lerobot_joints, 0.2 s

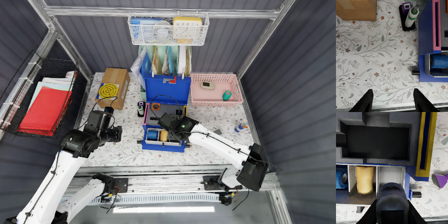R joints 52 95 78 -64 16 55, 240 -64 132, 30 -2 -95, -7 -100 0, 36. L joints -20 60 64 -67 -9 -13, 236 243 205, 48 -4 -88, -8 -100 0, 59. Camera 1 1 850, 46 -2 -89, -3 -100 1
{"right_j1.pos": 52.1, "right_j2.pos": 94.6, "right_j3.pos": 78.3, "right_j4.pos": -64.1, "right_j5.pos": 15.5, "right_j6.pos": 55.3, "right_grip.pos": 39, "left_j1.pos": -20.4, "left_j2.pos": 59.6, "left_j3.pos": 64.0, "left_j4.pos": -66.5, "left_j5.pos": -9.1, "left_j6.pos": -12.6, "left_grip.pos": 64}

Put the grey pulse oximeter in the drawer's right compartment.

{"right_j1.pos": 51.2, "right_j2.pos": 96.6, "right_j3.pos": 78.0, "right_j4.pos": -62.3, "right_j5.pos": 14.0, "right_j6.pos": 56.1, "right_grip.pos": 33, "left_j1.pos": -20.4, "left_j2.pos": 59.6, "left_j3.pos": 64.0, "left_j4.pos": -66.5, "left_j5.pos": -9.1, "left_j6.pos": -12.6, "left_grip.pos": 64}
